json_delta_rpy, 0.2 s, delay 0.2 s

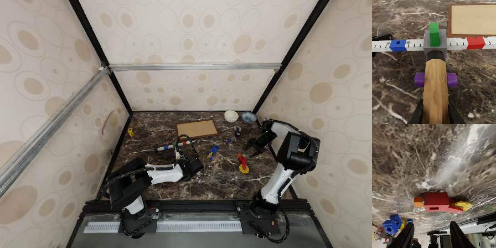R 296 -350 69, -19 41 -89, -92 -40 1, 45. L 262 108 67, 75 25 -62, 26 -96 -7, 28. Camera -55 64 799, 63 -1 -77, -1 -100 0

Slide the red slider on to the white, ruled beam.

{"right": {"grip": 0.46}, "left": {"position": {"x": -0.4, "y": -0.4, "z": 3.0}, "rotation": {"roll": 0.1, "pitch": 0.2, "yaw": 0.1}, "grip": 0.00}}
